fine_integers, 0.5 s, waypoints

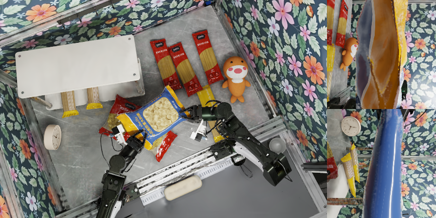R 216 -103 287, 37 93 0, -1 1 100, 20. L 209 57 300, 49 -87 -8, 3 -7 100, 26. Camera 51 44 1524, 17 -7 -98, -41 -91 0
21600,-10285,28703,3788,20111,20039,2048,20930,5655,29970,16106,4153,3969,2566

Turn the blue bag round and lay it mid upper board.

21565,-10382,29744,3402,19569,20114,434,21070,5666,31596,16138,4174,4100,460
